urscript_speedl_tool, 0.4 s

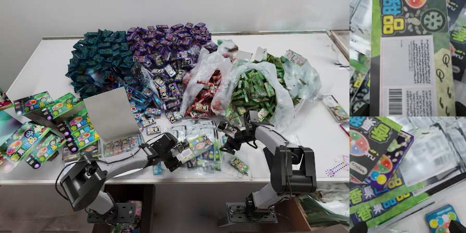R 232 853 411, -52 83 19, 46 8 89, 91. L -14 857 337, 45 85 28, 46 5 -88, 86. Camera 917, -2 83 56, 100 3 0

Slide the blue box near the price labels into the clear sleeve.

speedl(in_tool([-0.036, 0.012, -0.029, -0.69, 0.00, 1.00]), a=5) # right
rq_move(0) # right
speedl(in_tool([0.000, 0.001, 0.000, -0.01, 0.00, 0.00]), a=5) # left
rq_move(46) # left
